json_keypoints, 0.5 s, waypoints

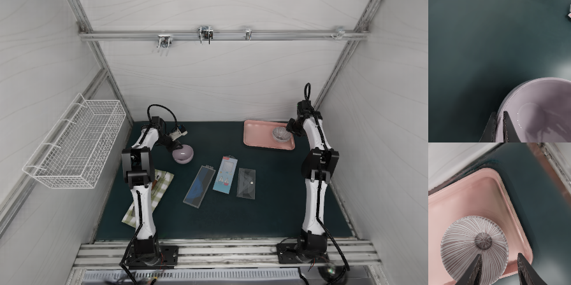R 592 -399 102, 44 -10 -89, -50 -85 -16, 39. L 524 240 58, 26 -56 -79, -86 -50 8, 7. Camera -125 60 886, 63 -1 -77, -1 -100 0
{"right": {"points": [538.3, -387.6, 208.9, 606.3, -374.2, 106.5, 576.7, -424.6, 97.4]}, "left": {"points": [493.4, 307.4, 152.6, 512.3, 233.3, 59.1, 535.9, 247.0, 57.0]}}

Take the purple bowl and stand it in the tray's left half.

{"right": {"points": [513.6, -390.0, 257.4, 582.1, -369.1, 156.6, 559.5, -423.3, 147.5]}, "left": {"points": [493.1, 307.5, 163.2, 515.2, 235.2, 69.4, 532.4, 245.2, 67.9]}}
